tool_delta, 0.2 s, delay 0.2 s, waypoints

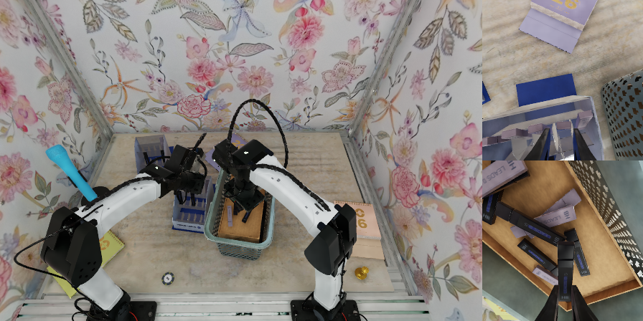R -4 680 377, -7 100 5, 67 8 -74, 12. L -157 746 508, 23 83 51, 94 -4 -35, 22. Camera 884, -1 78 63, 100 1 0

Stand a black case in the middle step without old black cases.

R495479462522487450494 L508507463500500500498
